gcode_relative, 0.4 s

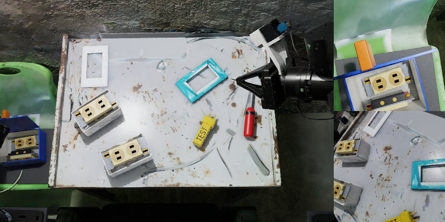R 280 -132 844, 27 76 -58, 63 -60 -49, 0. L 279 533 472, 44 -9 -90, -17 -99 2, 34. Camera -1 -8 1504, 31 4 -95, 1 -100 -3

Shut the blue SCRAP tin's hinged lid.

T2 G91 G1 X13.9 Y3.2 Z7.6 A-0.8 B-2.2 C9.4 S34.2
